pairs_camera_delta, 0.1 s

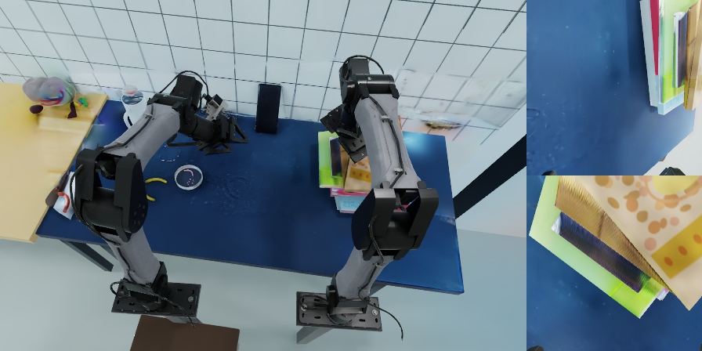R 211 -83 807, 12 29 95, 53 79 -31, 92. L -74 -87 857, 70 25 67, 71 -29 -64, 64. Camera 862, 3 -53 -85

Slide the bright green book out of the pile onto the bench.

R: position x=-3 y=-6 z=+10 rotation rx=-0.8 ry=+4.0 rz=+9.5 | L: position x=+40 y=-4 z=+17 rotation rx=-2.3 ry=+9.5 rz=-3.7 grip=-10
